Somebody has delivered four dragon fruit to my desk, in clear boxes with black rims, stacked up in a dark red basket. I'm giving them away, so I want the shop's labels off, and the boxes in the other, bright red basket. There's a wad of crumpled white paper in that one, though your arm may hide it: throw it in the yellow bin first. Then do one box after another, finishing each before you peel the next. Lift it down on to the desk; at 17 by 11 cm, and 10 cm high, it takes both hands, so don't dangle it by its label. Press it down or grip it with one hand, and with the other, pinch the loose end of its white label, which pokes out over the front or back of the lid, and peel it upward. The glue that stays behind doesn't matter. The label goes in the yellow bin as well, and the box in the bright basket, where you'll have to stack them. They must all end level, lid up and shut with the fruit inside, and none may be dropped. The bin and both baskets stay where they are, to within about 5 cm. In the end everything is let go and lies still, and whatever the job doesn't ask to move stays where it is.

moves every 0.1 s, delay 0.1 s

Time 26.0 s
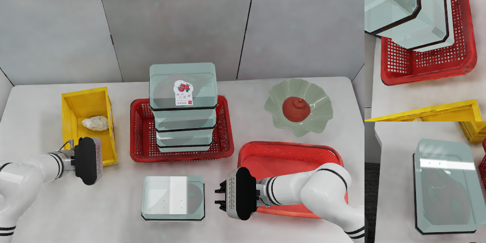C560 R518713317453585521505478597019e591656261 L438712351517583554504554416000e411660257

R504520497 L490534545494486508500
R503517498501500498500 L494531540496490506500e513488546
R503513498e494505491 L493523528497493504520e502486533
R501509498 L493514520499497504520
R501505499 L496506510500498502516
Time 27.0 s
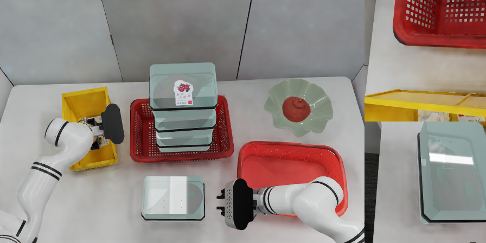C560 R520722316455586523504476597019e589659255 L431728371493587548517548414020e420656281

L502501499
hold
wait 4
L501490495499501498500
L503479489499502497500
L504466479500504493500
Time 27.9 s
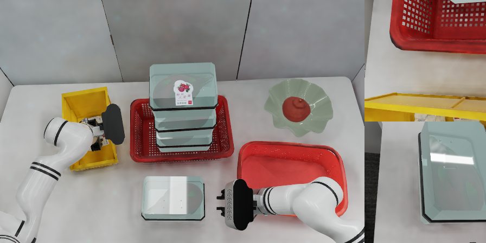C560 R520722316455587523504476597019e589659255 L433726370496588547517547413020e418656280

L507461468498506490500e470494481
L510469456497509484500e467495471
L516477449497512480500
L519495442495512479500
L525506443495512478500
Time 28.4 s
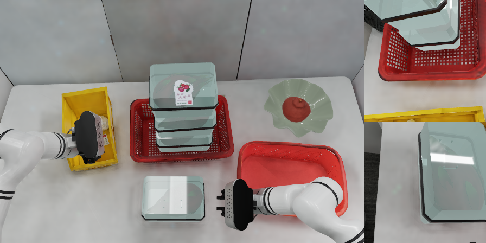C560 R520722316455587523504476597019e589659255 L441711350527587541512539409020e406655268

L526516444496510479500
L526521447496509480500
L526522453496507484500
L524521459497505487500
L518515471498504491500
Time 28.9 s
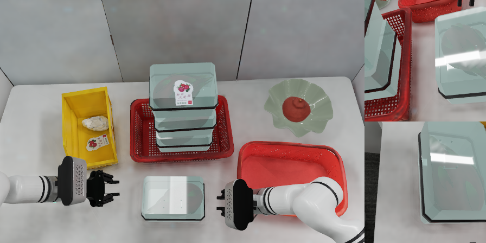C560 R520722316455587523504476597019e589659255 L454719323560575526505529404020e405658249

L511511480499501495500
L505504492
L501502497
L500499501
hold
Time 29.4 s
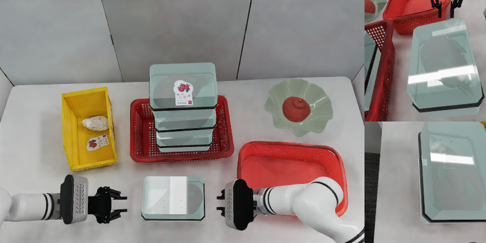C560 R520722316455587523504476597019e589659255 L458723316566572523504527404020e408659244

R493510502 L506508505499501500500
R486520504 L512516508497501500500
R482521505 L517518508497502500500
R483519507 L518517508
R485518506 L517516507
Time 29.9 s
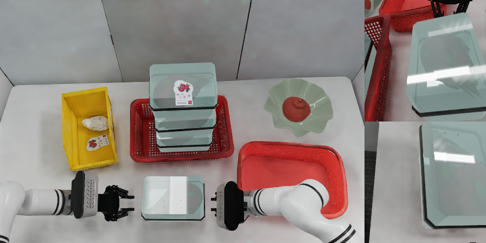C560 R516730317456587523504476597019e585661256 L462729318566572520503524403020e410661249

R486516505 L516514505
R490504503 L510505503
R493494502 L505496501
R492491500 L506492501
R489491500e500499508 L509493499
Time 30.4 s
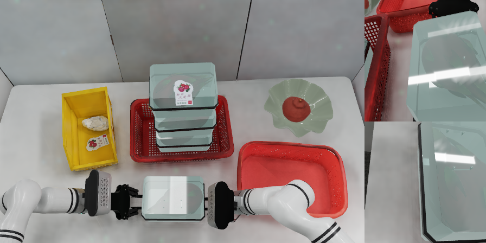C560 R512734319456587523504476597019e581663258 L468732320566572520503524403020e413662251

R492481500e504496511 L508483499e493496497
R493468500501500501500 L509471499e488494498
R503456505 L518457506501502500500
R514449509501500501500 L529451509
R525451511500501499500 L540451513502503501500
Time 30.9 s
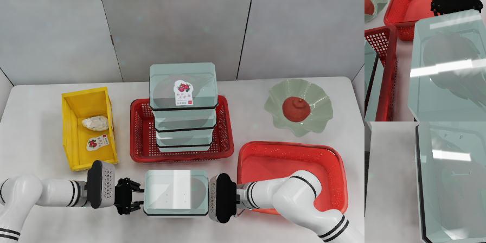C560 R516722320459588524506476597019e585660262 L472720321564574520504523403020e411661253

R528454510500500499500 L543456513501503502500
R537468511500501499500 L553467514502504502500
R543479511501501499500 L558477514502504502500
R547490509500502499500 L562486512501504502500
R548495510499502499500 L563491513501504502500
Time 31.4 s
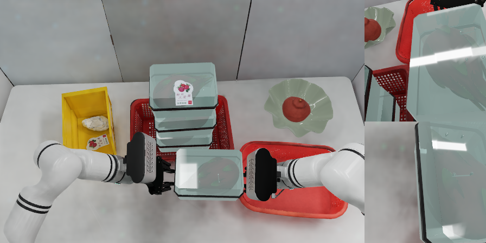C560 R537706326464590526508476597019e597651266 L493705328559578519501523403020e418660271

R546497509499502499500 L562494512501504502500e529489542
R546497509500503499500e512490489 L561493512502503502500e528484541
R542497508500502500500e509492489 L557492512502503501500
R540498506499502500500 L556493509502503500500
R538497505 L554493506501502500500
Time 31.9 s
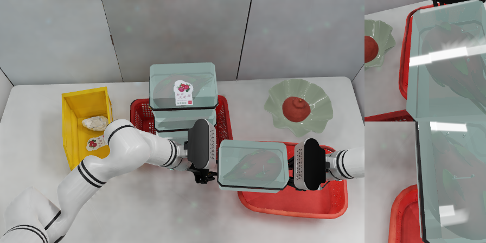C560 R563706330469591526511476596019e605644260 L520705334555582518497523403020e435655289

R536497504500501500500 L552492505e529478525
R534497504 L549492504501502499500e526476524
R531497503 L546491505502503499500
R528501504500501501500 L545497503
R527506504 L543502501501501499500
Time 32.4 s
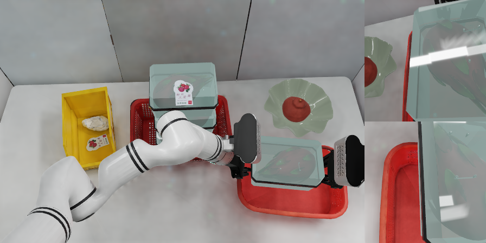C560 R585706331472592526512476596019e609639258 L541705336553583517495523403020e450646297

R516514503 L532510500e521485507
R508520503 L525516499e512489505
R498524502 L514520501
R494525502 L510520500
R492525501 L508522497
